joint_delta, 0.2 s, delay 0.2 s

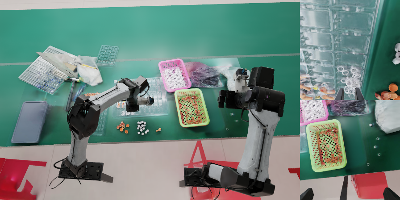R joints -13 77 98 -85 -6 -11, 275 -355 321, 46 0 -89, -1 -100 -1, 95. L joints -36 122 94 -61 -4 44, 338 81 56, 6 5 -100, -98 -17 -6, 17. Camera -85 -42 976, 46 3 -89, 6 -100 0

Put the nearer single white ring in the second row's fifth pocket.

L511490470542505530499
